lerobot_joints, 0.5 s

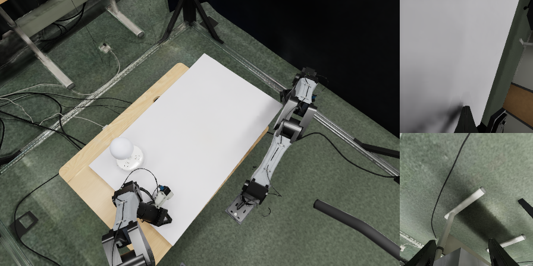R joints -75 142 116 -61 -6 56, 139 -696 -11, 11 -2 -99, -74 66 -10, 63. L joints -25 119 69 -71 31 52, 180 52 15, -62 -28 -74, -69 -27 67, 0. Camera 56 8 1042, 26 -28 -92, -74 -67 0
{"right_j1.pos": -75.3, "right_j2.pos": 141.8, "right_j3.pos": 115.8, "right_j4.pos": -61.3, "right_j5.pos": -6.0, "right_j6.pos": 56.1, "right_grip.pos": 68, "left_j1.pos": -24.9, "left_j2.pos": 118.5, "left_j3.pos": 68.9, "left_j4.pos": -71.2, "left_j5.pos": 30.5, "left_j6.pos": 51.5, "left_grip.pos": 0}

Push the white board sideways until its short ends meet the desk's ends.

{"right_j1.pos": -75.4, "right_j2.pos": 140.9, "right_j3.pos": 115.2, "right_j4.pos": -60.5, "right_j5.pos": -4.3, "right_j6.pos": 57.5, "right_grip.pos": 69, "left_j1.pos": -24.9, "left_j2.pos": 118.5, "left_j3.pos": 68.9, "left_j4.pos": -71.2, "left_j5.pos": 30.5, "left_j6.pos": 51.5, "left_grip.pos": 0}
